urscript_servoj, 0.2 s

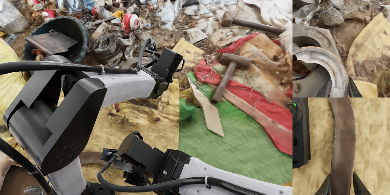R joints 66 80 29 -6 -10 -13, 93 82 34, 4 57 -82, 99 -12 -3, 33. L joints -34 113 68 -4 -27 -39, 446 5 77, 75 6 -66, 21 -97 14, 26. Camera 50 -8 570, 49 8 -87, 8 -100 -4
servoj([1.1557, 1.3912, 0.4988, -0.1048, -0.1815, -0.2231]) # right
rq_move(163) # right
servoj([-0.5932, 1.9682, 1.1866, -0.0775, -0.4797, -0.6826]) # left
rq_move(182) # left

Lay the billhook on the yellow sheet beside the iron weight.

servoj([1.1553, 1.2966, 0.5814, -0.2139, -0.1850, -0.2318]) # right
rq_move(255) # right
servoj([-0.5933, 1.8735, 1.2412, -0.1273, -0.4781, -0.6845]) # left
rq_move(255) # left
